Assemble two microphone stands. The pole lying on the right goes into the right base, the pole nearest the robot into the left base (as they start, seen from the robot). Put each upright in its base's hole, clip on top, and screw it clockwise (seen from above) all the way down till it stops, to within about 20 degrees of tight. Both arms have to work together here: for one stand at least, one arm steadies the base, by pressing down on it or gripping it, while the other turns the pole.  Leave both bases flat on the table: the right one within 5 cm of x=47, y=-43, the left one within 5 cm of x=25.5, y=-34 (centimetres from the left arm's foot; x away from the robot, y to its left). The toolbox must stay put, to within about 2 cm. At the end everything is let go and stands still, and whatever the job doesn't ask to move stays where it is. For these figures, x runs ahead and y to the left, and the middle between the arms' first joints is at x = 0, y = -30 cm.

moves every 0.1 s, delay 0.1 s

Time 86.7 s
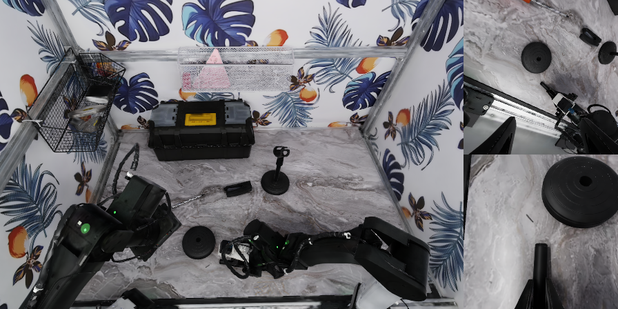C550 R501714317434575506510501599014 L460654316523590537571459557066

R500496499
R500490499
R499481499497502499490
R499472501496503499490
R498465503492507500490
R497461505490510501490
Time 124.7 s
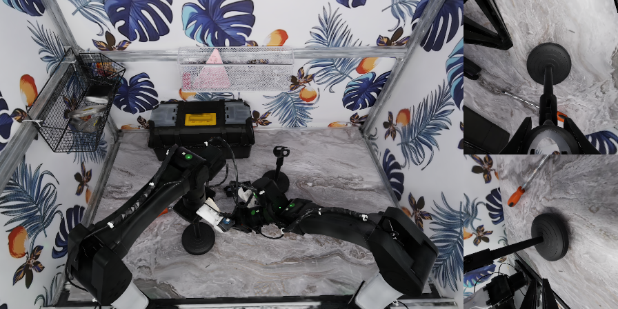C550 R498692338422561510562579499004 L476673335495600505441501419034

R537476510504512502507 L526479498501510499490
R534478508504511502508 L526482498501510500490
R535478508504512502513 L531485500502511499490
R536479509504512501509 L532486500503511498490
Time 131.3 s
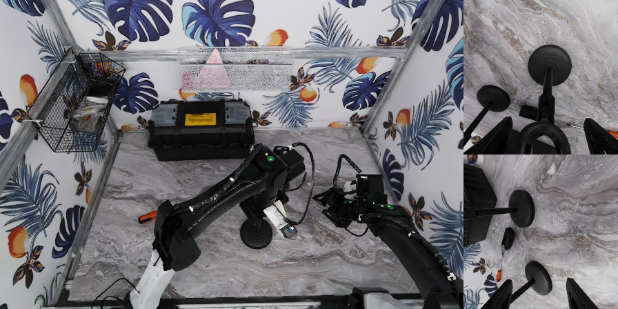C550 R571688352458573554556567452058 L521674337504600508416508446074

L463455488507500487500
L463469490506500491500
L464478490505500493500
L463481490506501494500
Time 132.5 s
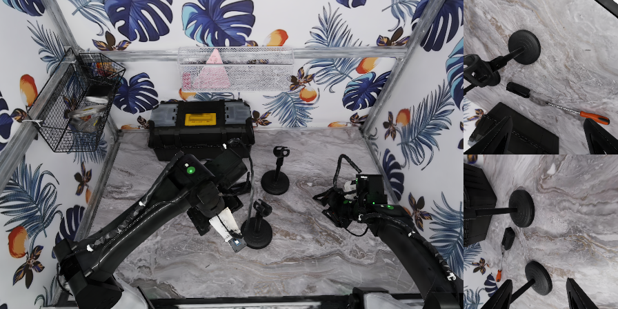C550 R571688352458573554556567452058 L491659326515597518418522448074

L491489497503500496500
L492490497503500496500
L490490497503500496500
L488490497503500496500
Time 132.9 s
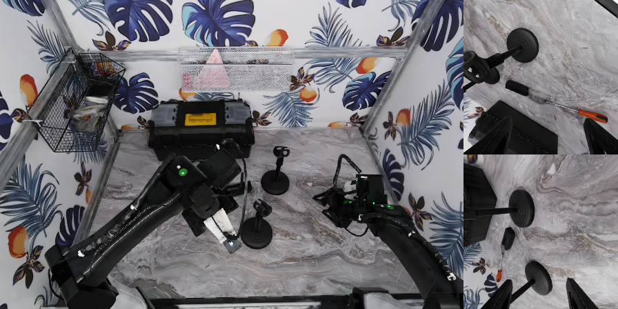C550 R571688352458573554556567452058 L489659325516597518418523448074

L488488497503500496500
L492489497503500496500
L494491497502500496500
L495492497502500497500
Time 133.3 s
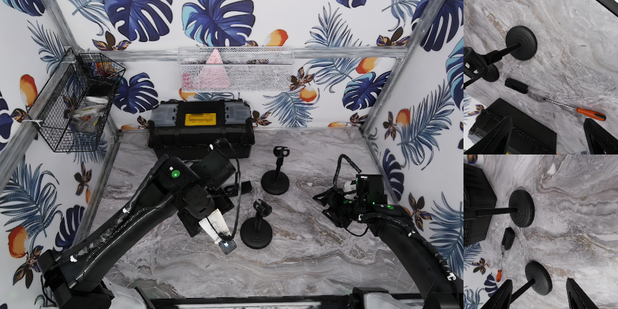C550 R571688352458573554556567452058 L487658325516597520418524448074

L496492498502500497500
L496491498502500497500
L496491498502500497500
L496491498502500497500
L496491498502500497500
L496491498502500497500
L497492498502500497500
L498494498
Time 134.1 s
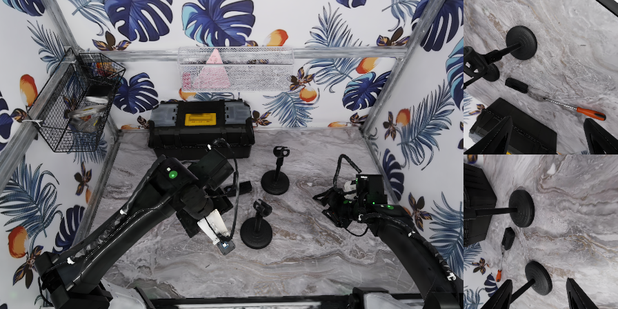C550 R571688352458573554556567452058 L486657325517596520418526449074

L500497499
hold
hold
hold
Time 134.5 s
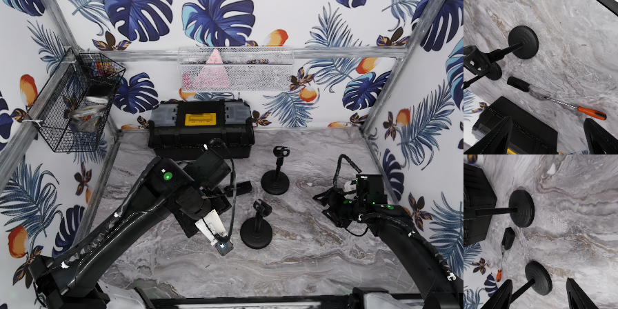C550 R571688352458573554556567452058 L486656324519596521418527449074

hold
hold
hold
hold
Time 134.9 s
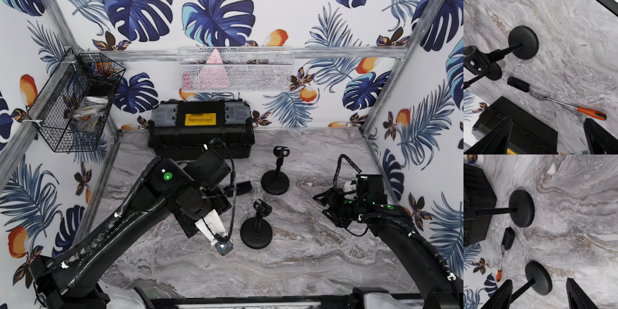C550 R571688352458573554556567452058 L486656324519596521418527449074

hold
hold
hold
hold
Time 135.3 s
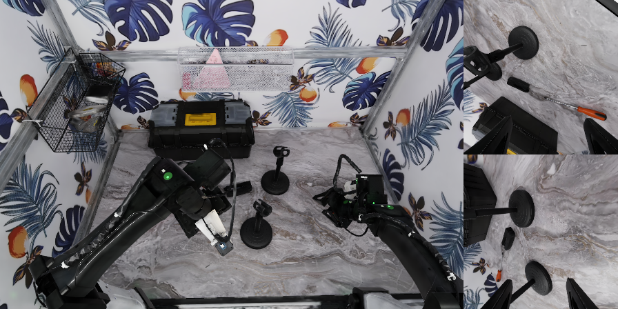C550 R571688352458573554556567452058 L486656324519596521418527449074

hold
hold
hold
hold
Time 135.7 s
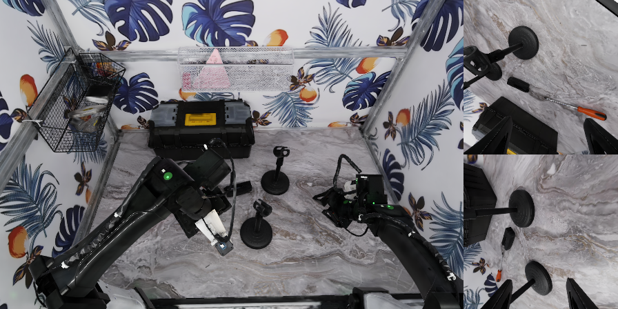C550 R571688352458573554556567452058 L486656324519596521418527449074

done
